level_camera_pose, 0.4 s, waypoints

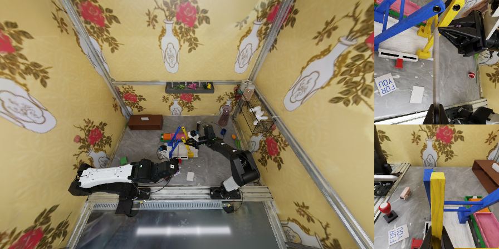R -11 689 417, -97 24 -1, -1 0 100, 10. L -65 637 260, 45 65 62, 82 -57 1, 6. Camera 893, 0 76 65, 100 1 0
R497672354403524499499500600010 L484659315545565562582443501006

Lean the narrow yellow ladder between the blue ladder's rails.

R496673355404526499499501600000 L484659315545565562582443501000
